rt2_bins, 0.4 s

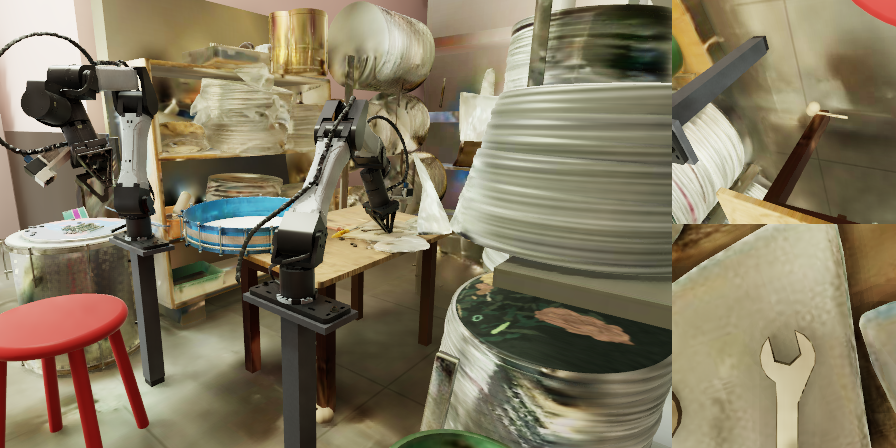R 522 -146 35, 39 -8 -92, -32 -95 -5, 13. L -151 101 199, 11 -46 -88, 21 88 -43, 92. Camera -487 -828 325, 73 64 -22, 66 -75 0

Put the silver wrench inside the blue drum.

0 113 136 189 128 129 134 255 128 128 128 128 128 128 1
